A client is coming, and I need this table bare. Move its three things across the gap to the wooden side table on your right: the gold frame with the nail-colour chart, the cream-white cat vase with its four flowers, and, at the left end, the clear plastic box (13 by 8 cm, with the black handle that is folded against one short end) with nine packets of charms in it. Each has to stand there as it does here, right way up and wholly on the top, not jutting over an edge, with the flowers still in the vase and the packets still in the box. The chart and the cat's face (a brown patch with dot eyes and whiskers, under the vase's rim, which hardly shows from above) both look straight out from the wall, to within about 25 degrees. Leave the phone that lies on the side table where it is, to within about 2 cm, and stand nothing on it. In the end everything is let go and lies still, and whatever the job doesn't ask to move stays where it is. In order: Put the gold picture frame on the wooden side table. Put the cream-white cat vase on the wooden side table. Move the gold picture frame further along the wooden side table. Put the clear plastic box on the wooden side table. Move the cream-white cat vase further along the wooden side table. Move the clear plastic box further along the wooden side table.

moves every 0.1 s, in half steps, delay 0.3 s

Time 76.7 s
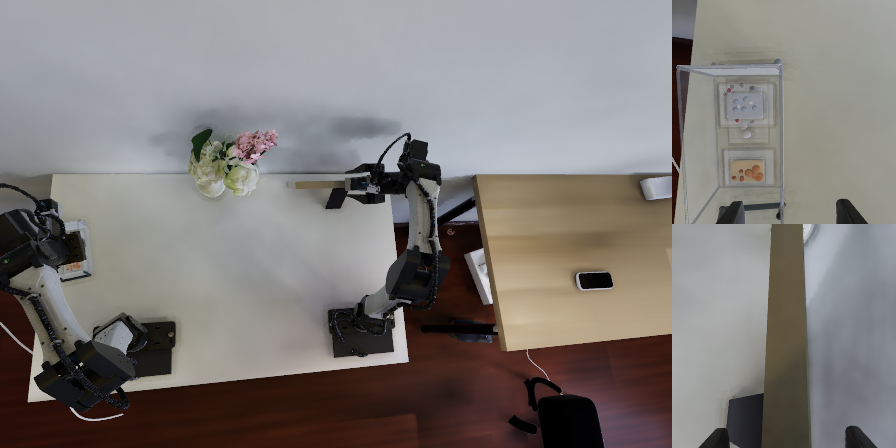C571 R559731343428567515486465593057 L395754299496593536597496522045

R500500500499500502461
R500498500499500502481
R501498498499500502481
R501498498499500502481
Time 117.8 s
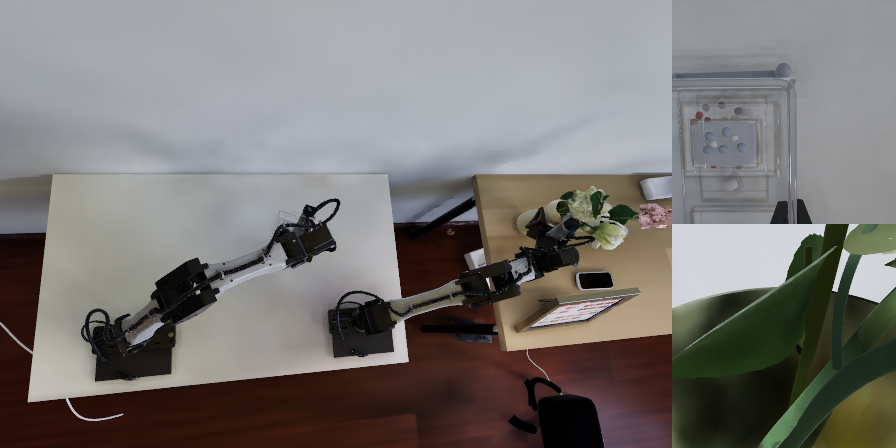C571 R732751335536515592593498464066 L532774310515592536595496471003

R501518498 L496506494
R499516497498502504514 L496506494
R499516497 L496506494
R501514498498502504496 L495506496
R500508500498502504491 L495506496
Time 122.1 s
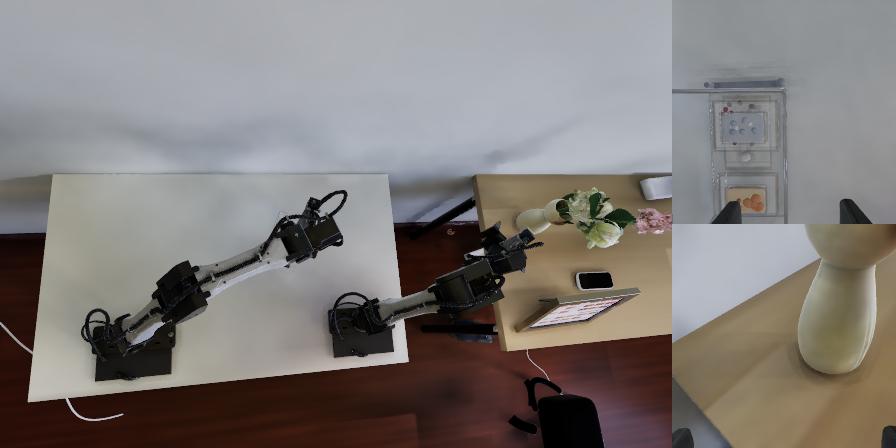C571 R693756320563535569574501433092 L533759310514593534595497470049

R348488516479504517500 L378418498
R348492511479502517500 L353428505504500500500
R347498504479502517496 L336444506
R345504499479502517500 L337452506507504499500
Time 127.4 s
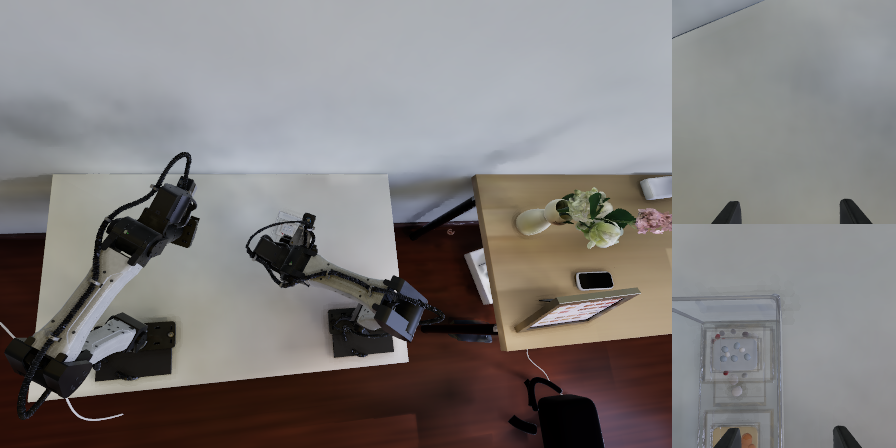C571 R532760310512586549596502474045 L460737311515591538595497470049

R504542506497496497500
R506536501495498496500
R510536498494498493500
R512534497494498493500
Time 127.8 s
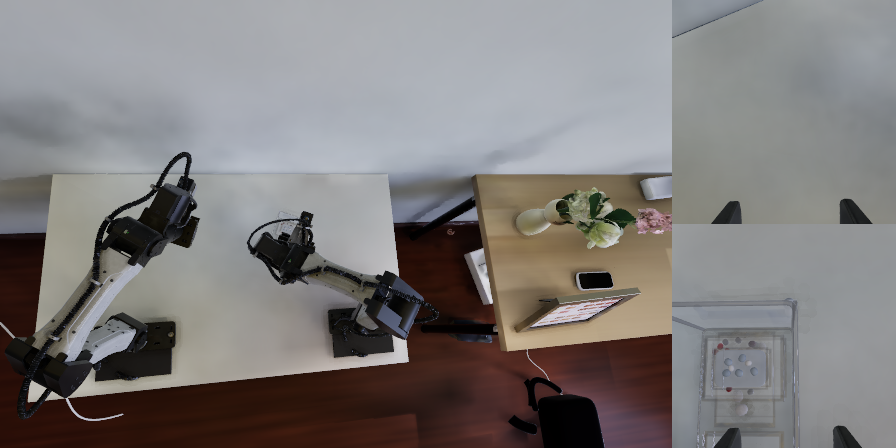C571 R531765313509585551597504475045 L460737311515591538595497470049

R512534497492498492500
R511530496494500493500
R505518498
R502508496497500501460
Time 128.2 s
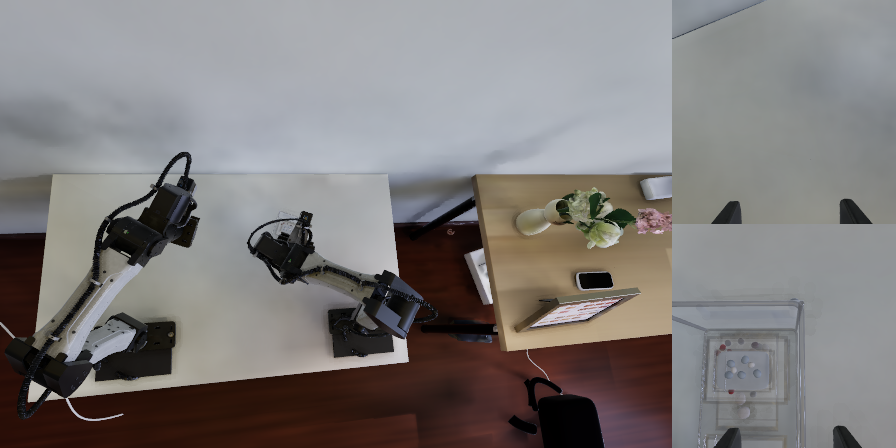C571 R531766313509585551597504476045 L460737311515591538595497470049

R499504497497500501460
R499502497497500501475
hold
hold
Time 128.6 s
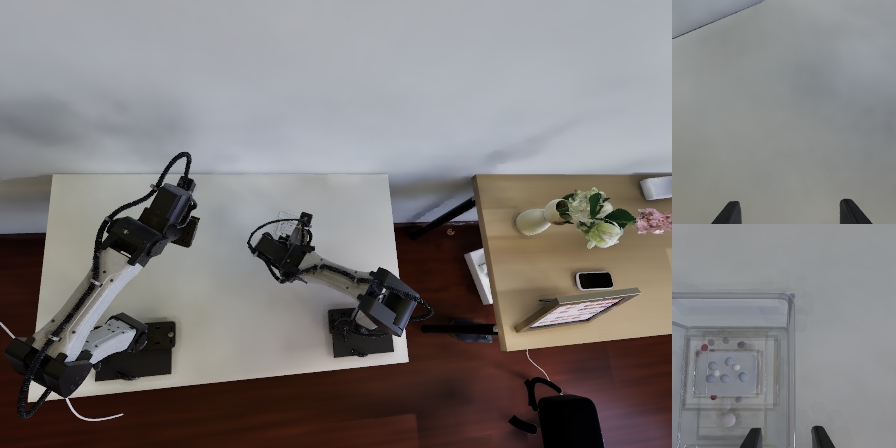C571 R532769313512586550597501476014 L460737311515591538595497470049

hold
R499492497
R499482497
R500470496
R500458496
R499458497
R500462500
R497464503
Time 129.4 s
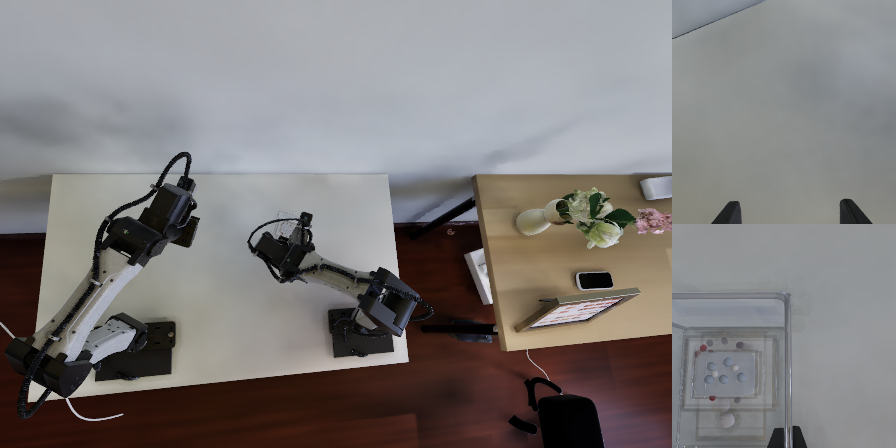C571 R532769313512586549597501476003 L460737311515591538595497470049

R496466505505500504498
R495466506506500505498
R495466506506500505498
R494468508506500505498
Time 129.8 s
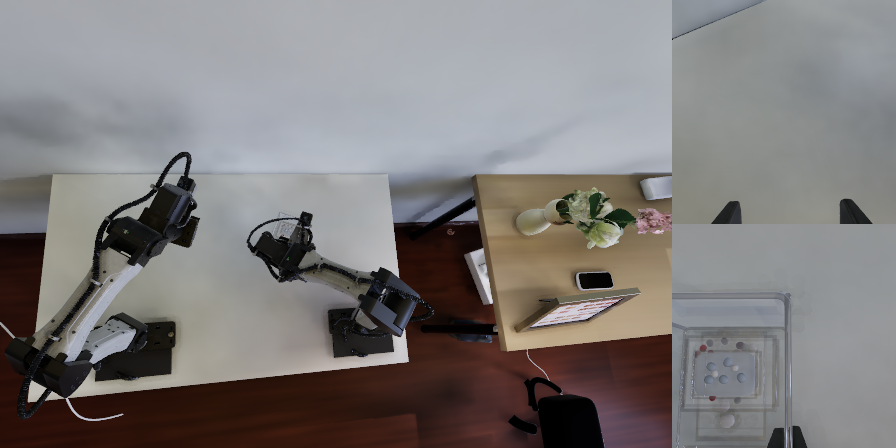C571 R532768312513587547597498476003 L460737311515591538595497470049

R491476509506500505498
R494486508505500502498
R498496504
R500498504
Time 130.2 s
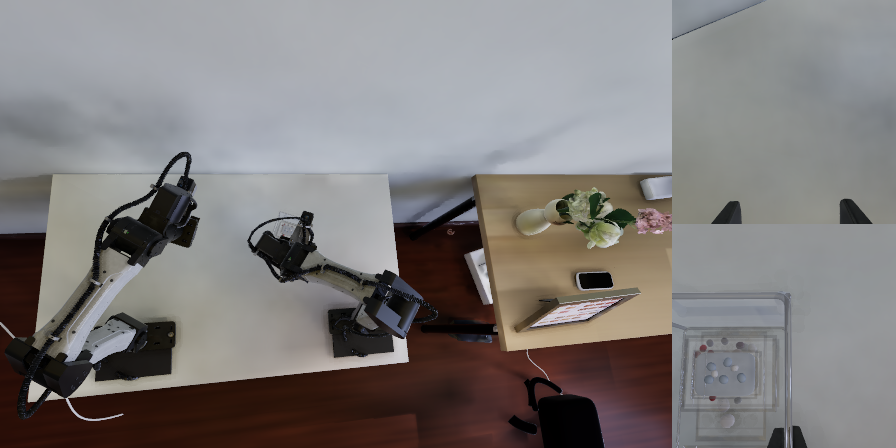C571 R532765312512587547597500476003 L460737311515591538595497470049

R500498504
R500498504
R500498504
R500498504
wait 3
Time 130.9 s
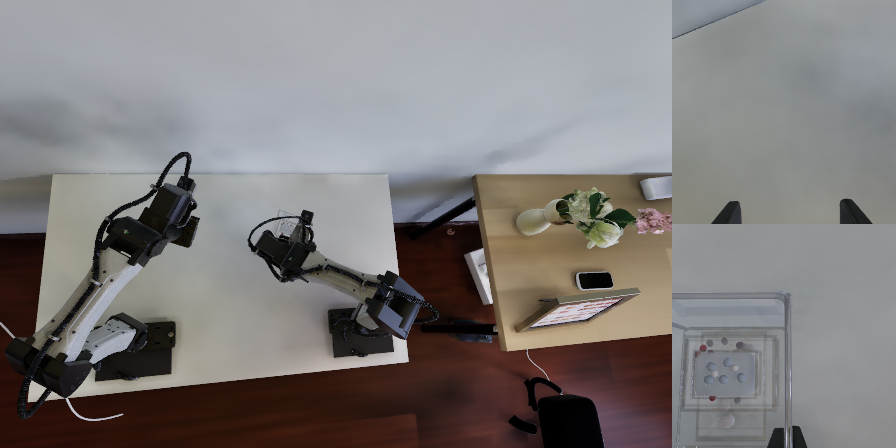C571 R532764312511587548597501476003 L460737311515591538595497470049

hold
hold
R515484507499504502498
R529466513499508502498
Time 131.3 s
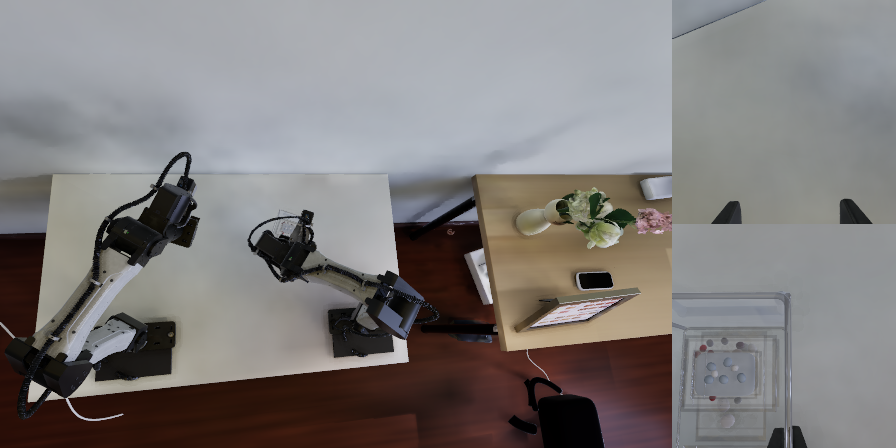C571 R532764312512586549597500476003 L460737311515591538595497470049

R572458525499516502498
R606458532500522500498
R638470533496528498498
R657488526492530494498
R664504514486528492498
R659510507484526493498
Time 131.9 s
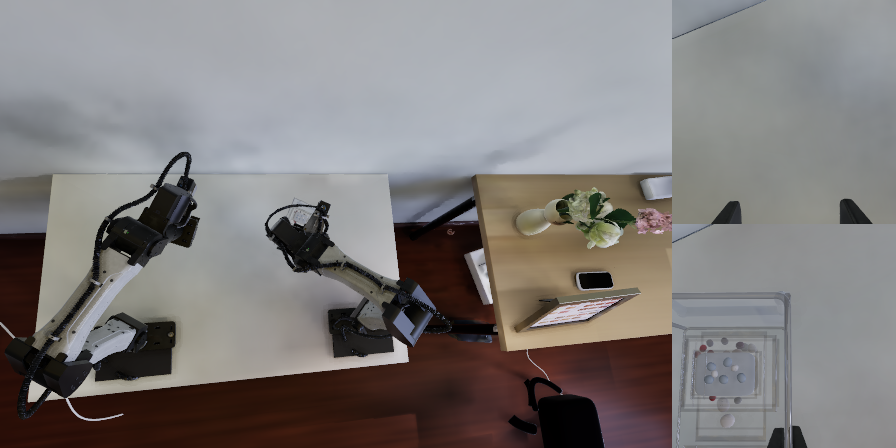C571 R543755319513585551594506465003 L460737311515591538595497470049

R651510500486524498498
R645510499487522501498
R641510497488520503498
R634510503490520507498
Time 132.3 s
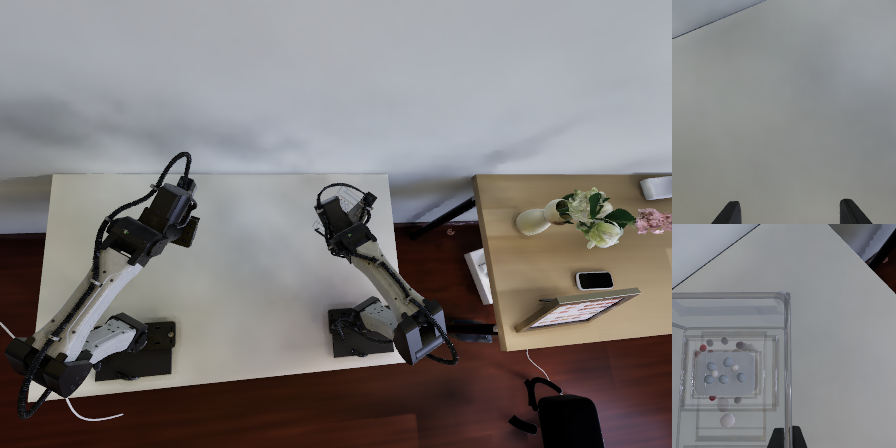C571 R572751325528584547583503444003 L460737311515591538595497470049

R632508504496518509498
R629504509500516511498
R630498514504514511498
R633494522507512510498
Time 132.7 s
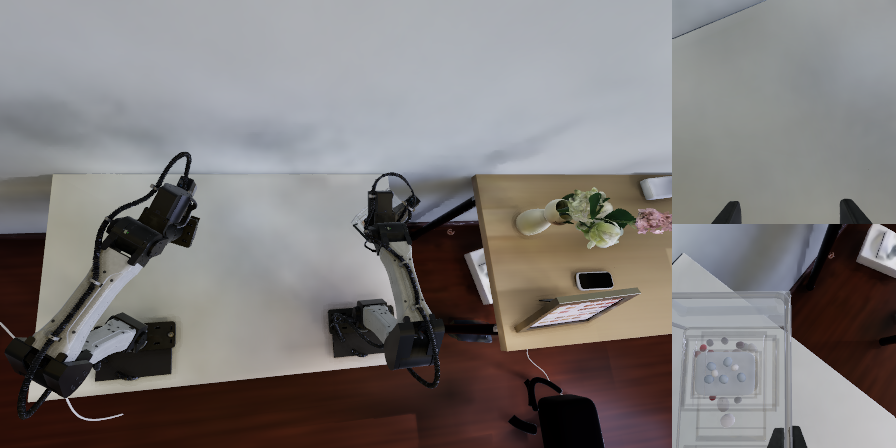C571 R600750323540585534568497427003 L460737311515591538595497470049

R635494525509510509498
R639494522512510508498
R641496517513508506498
R645496514514508504498
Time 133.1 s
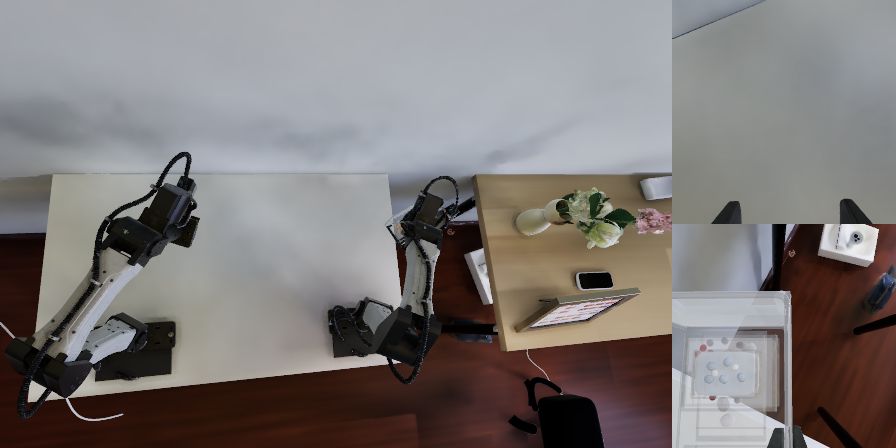C571 R625749318544587523553495416003 L460737311515591538595497470049

R648498511514508504498
R651500510514506502498
R653502505516506503498
R654506499517506501498
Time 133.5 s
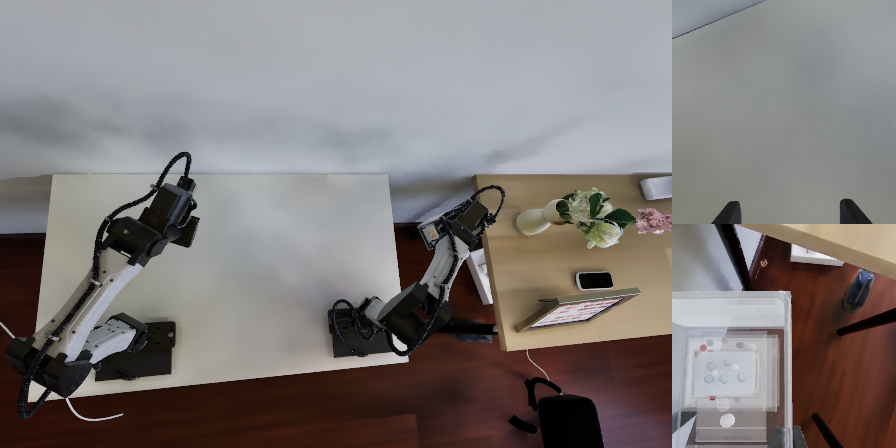C571 R650749313546588515540495409003 L460737311515591538595497470049

R648510496517504501498
R642512495515504500498
R623514500515500500498
R606516503515500500498
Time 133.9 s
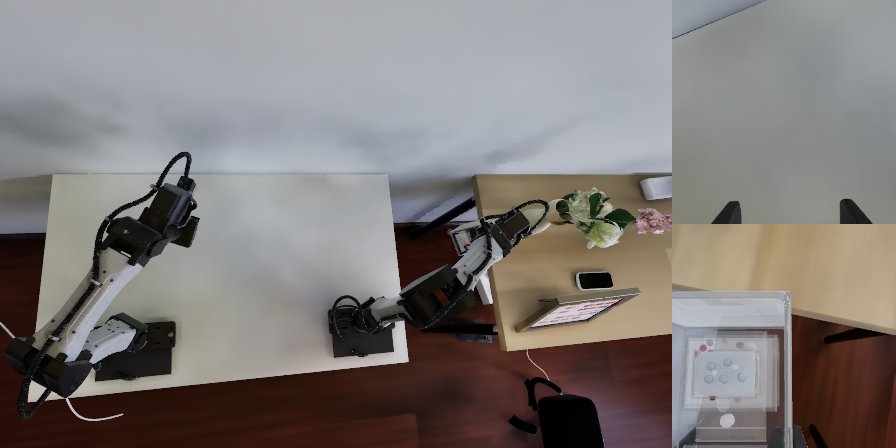C571 R674749306547588510529495405003 L460737311515591538595497470049

R564516513514494502498
R532516525514492502498
R512516532514490504498
R507514534514490504498
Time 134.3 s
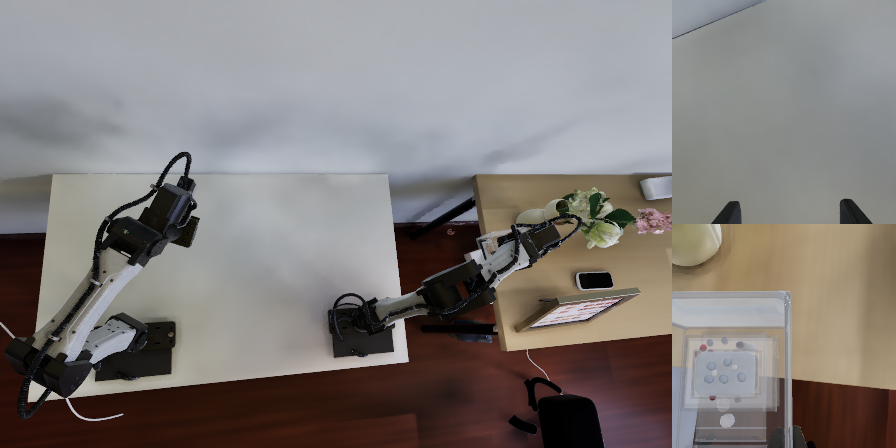C571 R694749300549587507522495403003 L460737311515591538595497470049

R507514534514490504498
R507514534514490504498
R507514529512492503498
R506508525511494500498
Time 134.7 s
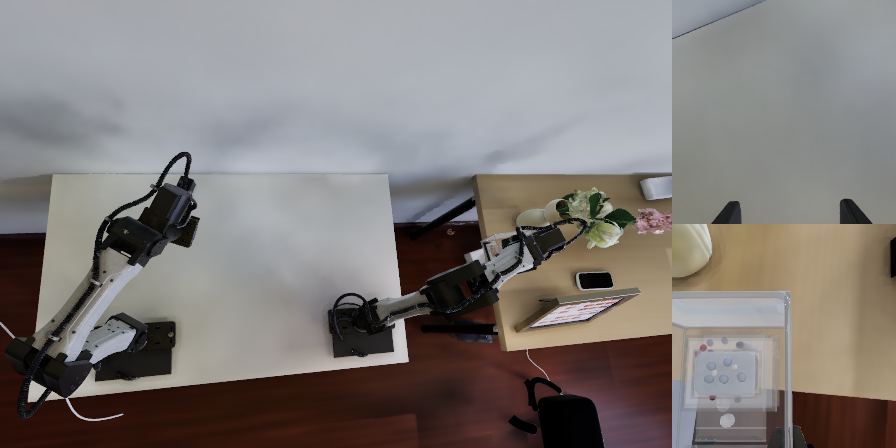C571 R696749299549587507522495402003 L460737311515591538595497470049

R507500518508496497498
R508494512506498496498
R506494507
R503498503
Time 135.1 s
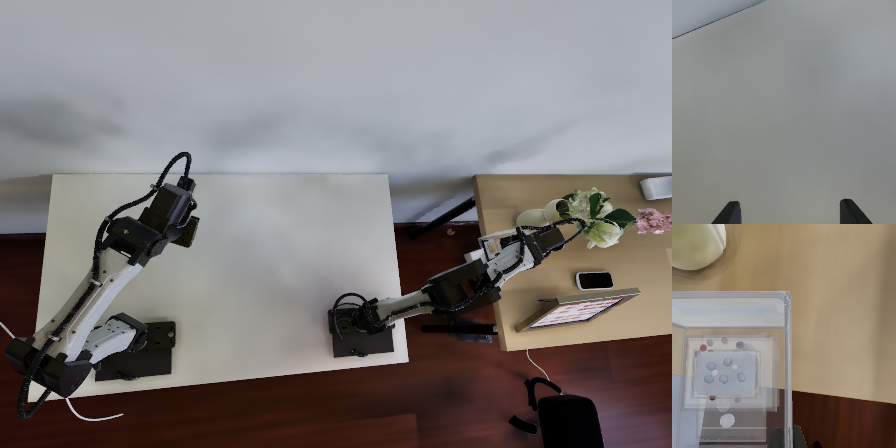C571 R696752301546588511525500403003 L460737311515591538595497470049

hold
hold
hold
hold
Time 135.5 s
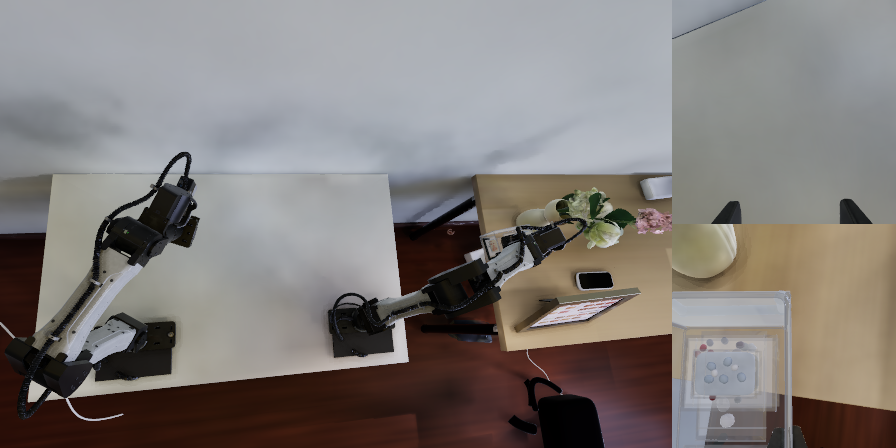C571 R697751303547587514525502403003 L460737311515591538595497470049

R525504489500504500498
R550508476500506500498
R582516462500510500498
R600524444498514504498
R611534433496516505498
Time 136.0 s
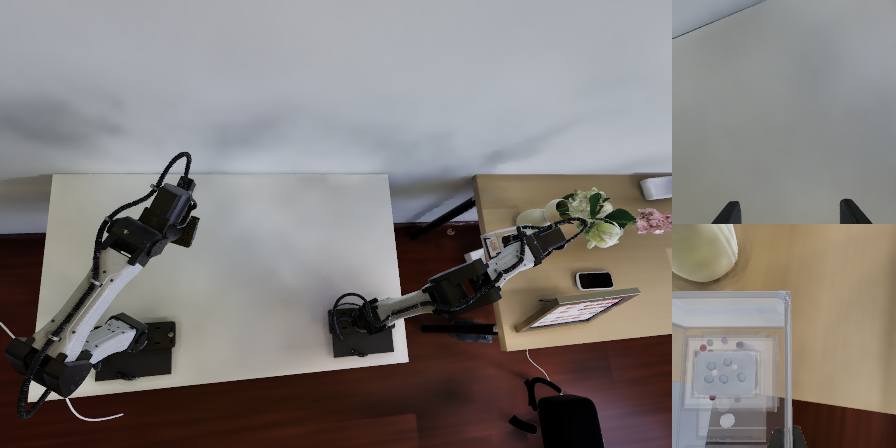C571 R698751303548587514525502403003 L460737311515591538595497470049

R606542433497514507498
R586556440496510509498
R568564445497508512498
R534568458496504514498
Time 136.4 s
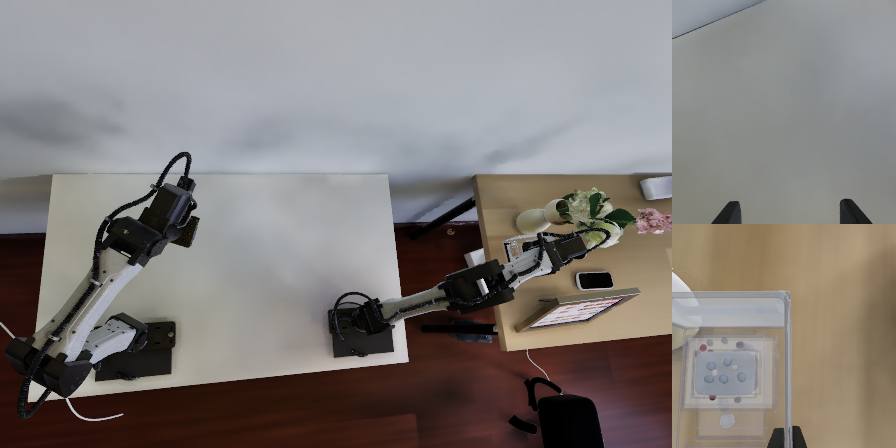C571 R718753297552585511518502402003 L460737311515591538595497470049

R513566471497502512498
R493558482497500512498
R490548487499500508498
R491546490499500506498
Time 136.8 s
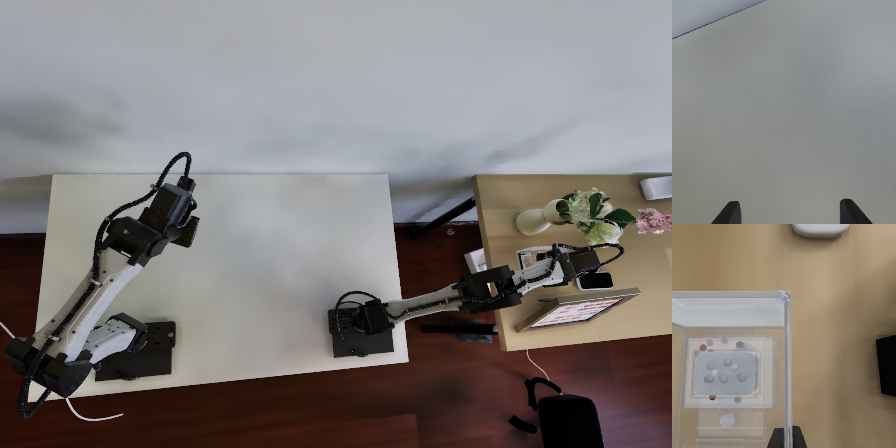C571 R731761290552585508513502401003 L460737311515591538595497470049

R491550491499500506498
R489544491499500508498
R489536491499500506498
R489534491499500508498
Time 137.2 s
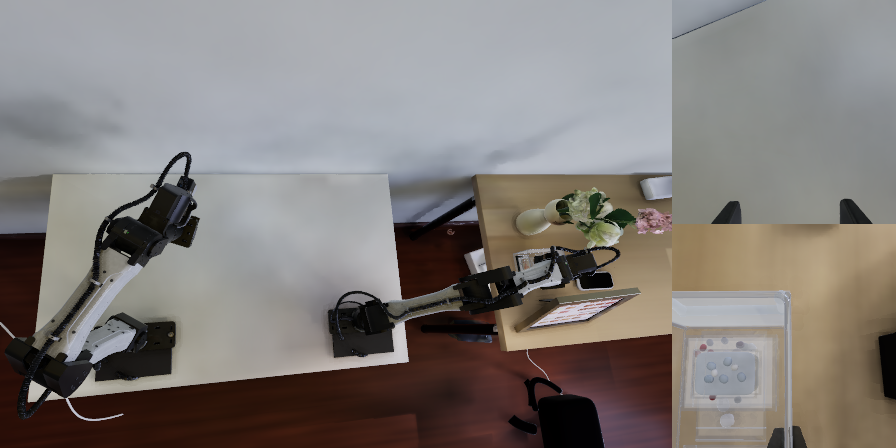C571 R731765289551586508512502401003 L460737311515591538595497470049

R489532491499500508498
R489530491499500508498
R489530491499500508498
R488528492499500508498
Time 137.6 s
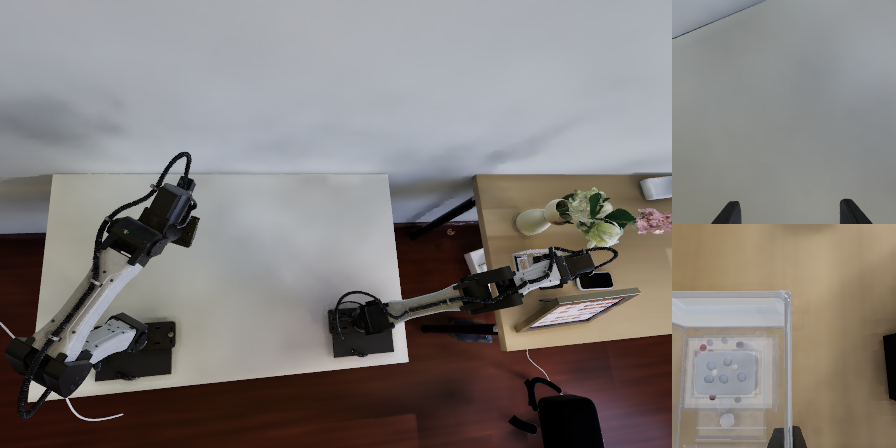C571 R732766289551585508512502401003 L460737311515591538595497470049

R490522493
R492514492
R496506494
R496506494
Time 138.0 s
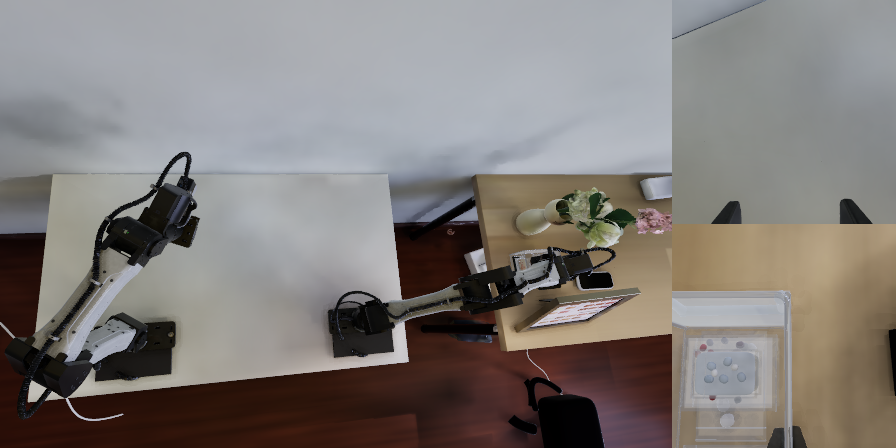C571 R731769289550586508513502401003 L460737311515591538595497470049

R494506493
R496506494
R495506496
R494506495
R494506495
R494506495
R494504495
R494504495
R494504495499500502536
R493504497499500502536
R496500498499500502524
R506482507
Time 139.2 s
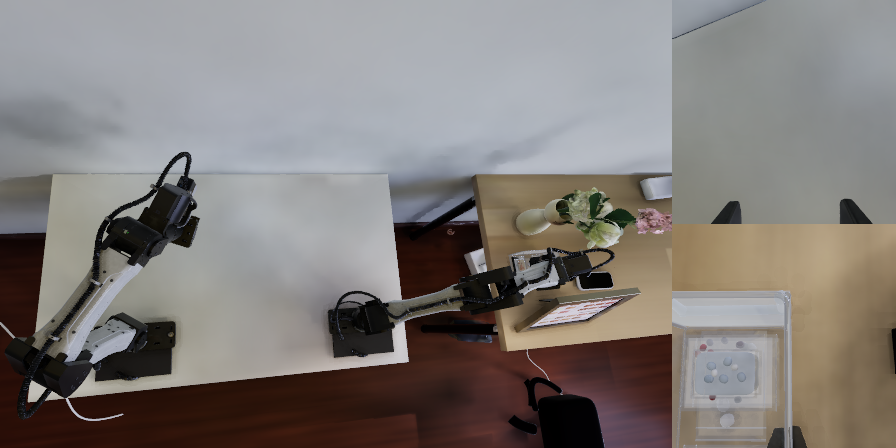C571 R731770289549587508513502401008 L460737311515591538595497470049

R507482510
R507480510
R503460512500498496507
R499438513501498494507
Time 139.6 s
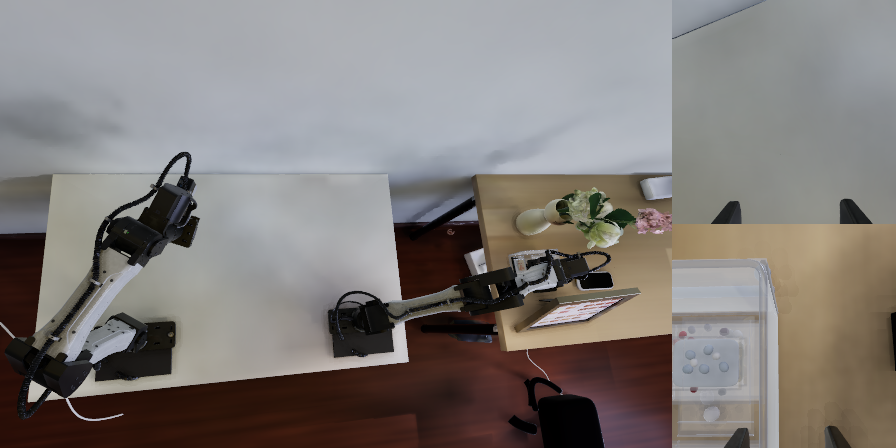C571 R729772287547588507512502401037 L460737311515591538595497470049

R477414516500500496505
R455394522
R425360530501498487500
R405342532503500479500
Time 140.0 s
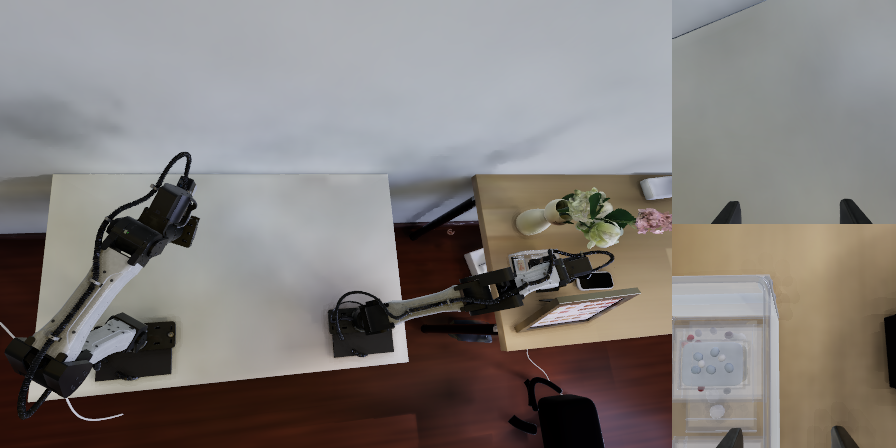C571 R729770287546588507512502401043 L460737311515591538595497470049

R385350521502502470500
R393360514503504460500
R396378502504504451500
R402382498506504442500
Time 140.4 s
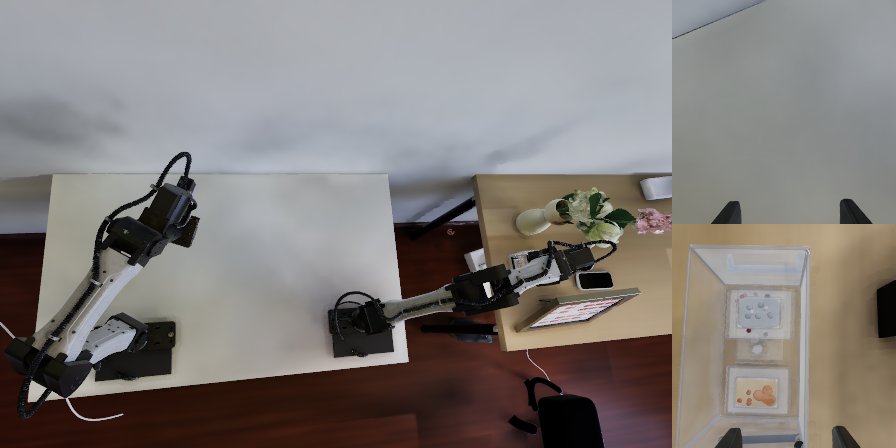C571 R717754292547588509516502401044 L460737311515591538595497470049

R404384494510504434500
R405380493512504429500
R416386491514504430500
R426394489514504434500
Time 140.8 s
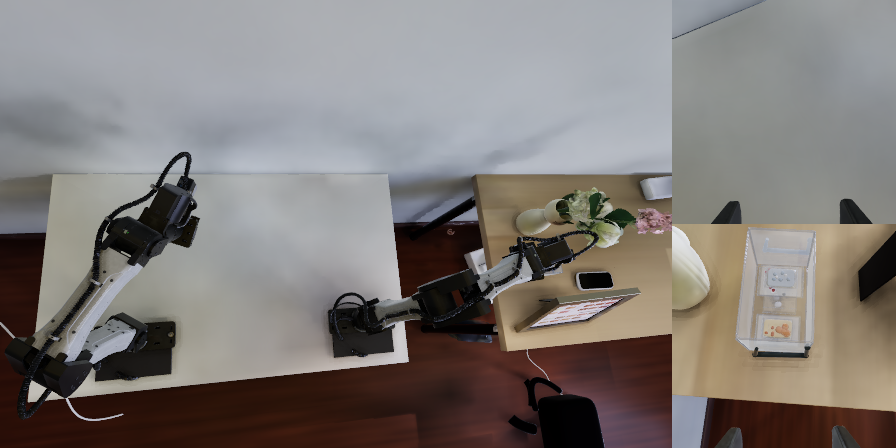C571 R691737292563577511520499402044 L460737311515591538595497470049

R446412489513506442500
R455428489511506450500
R479446493507506464500
R494460493505506474500
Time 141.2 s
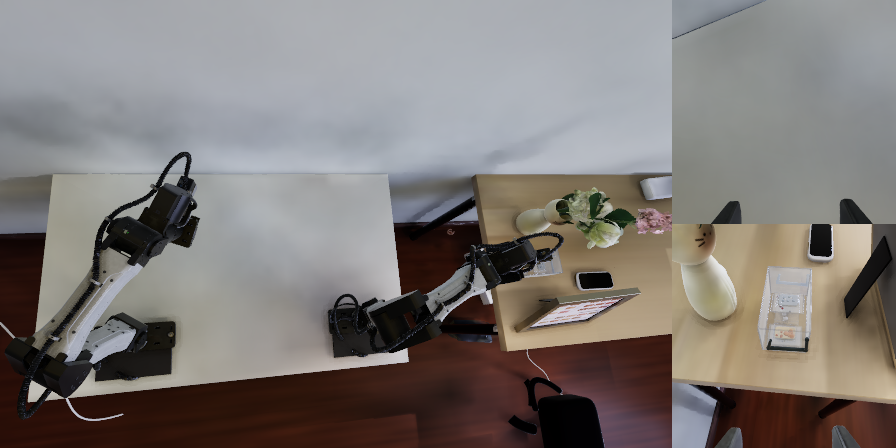C571 R675726291579559516521498402044 L460737311515591538595497470049

R506468496504506480500
R504478495505506485500
R502482496504504486500
R502482496503504488500
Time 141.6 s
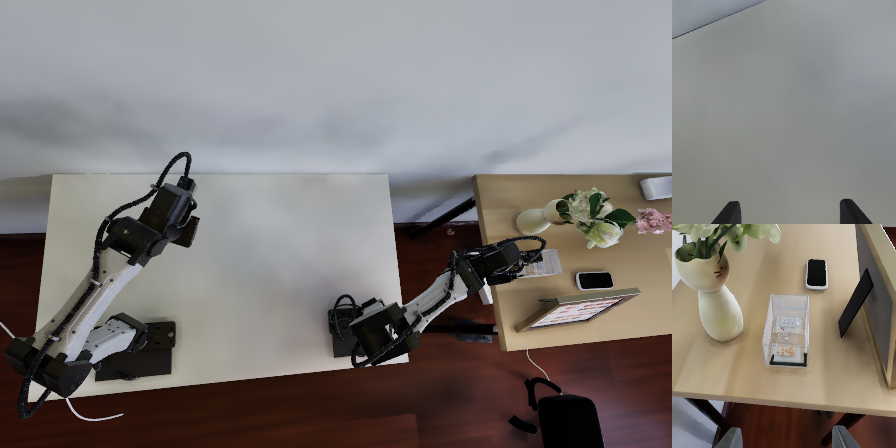C571 R670721290586549517521498402044 L460737311515591538595497470049

R501482498503504488500
R503480499502502490500
R503486499502500495500
R501494498
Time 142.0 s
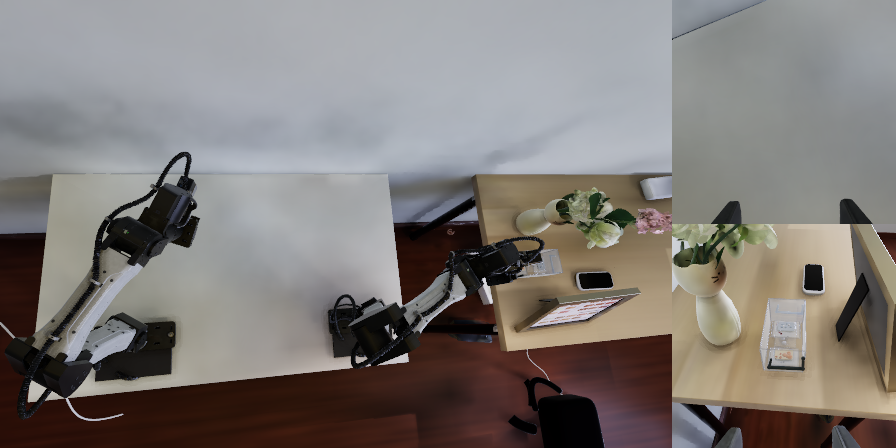C571 R670721290587546516519498402044 L460737311515591538595496470049

hold
hold
hold
hold
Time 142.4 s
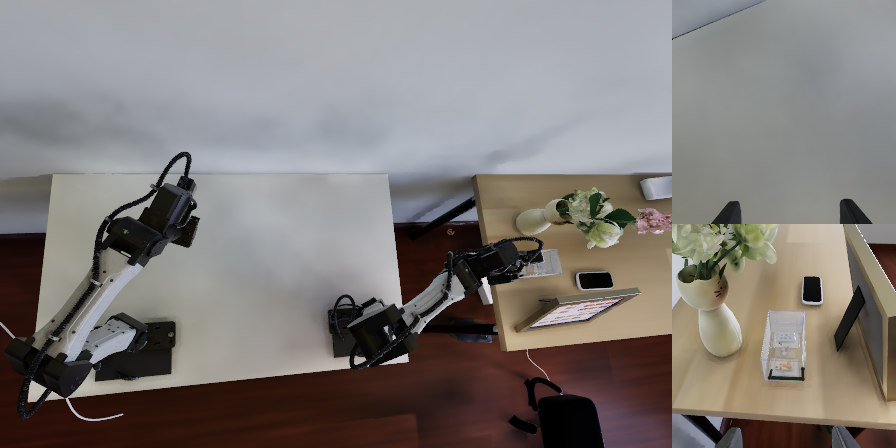C571 R670718290589543516519498402044 L460737311515591538595496470049

hold
hold
R499502502
hold
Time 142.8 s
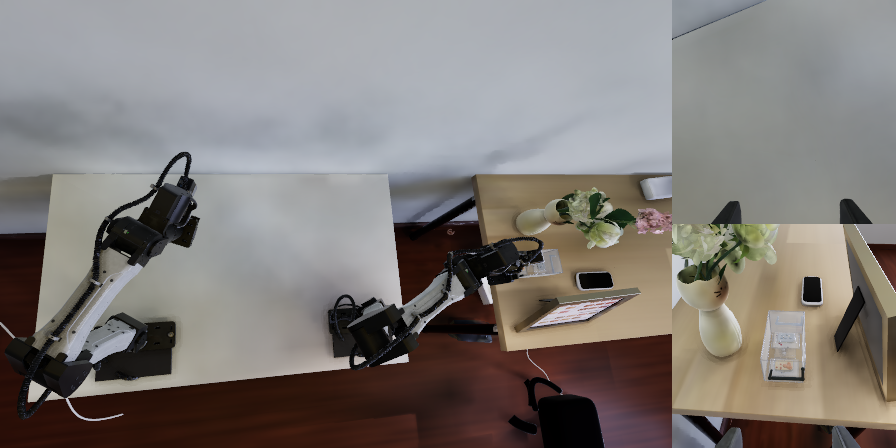C571 R670718290589542516519499402044 L460737311515591538595496470049

hold
hold
hold
hold
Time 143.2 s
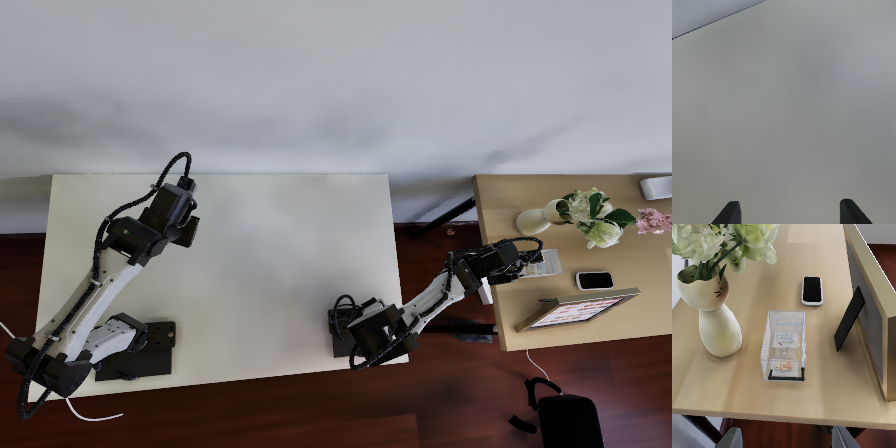C571 R670718290589542516519498402044 L460737311515591538595496470049

hold
hold
hold
hold
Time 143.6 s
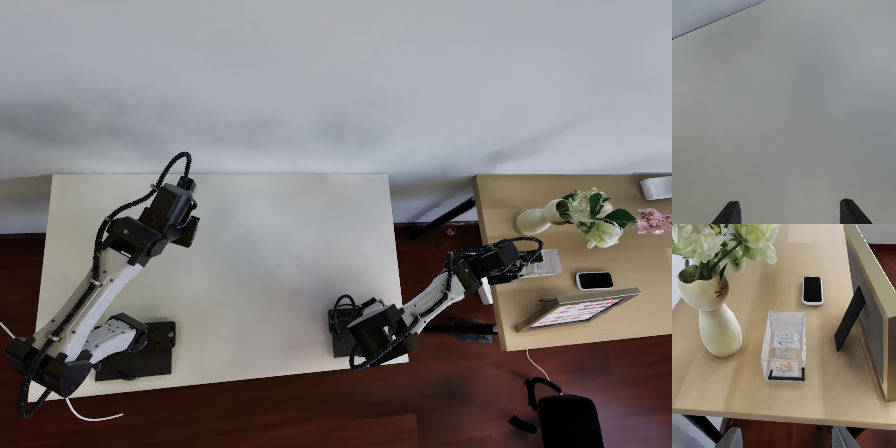C571 R670718290589542516519499402044 L460737311515591538595496470049

done
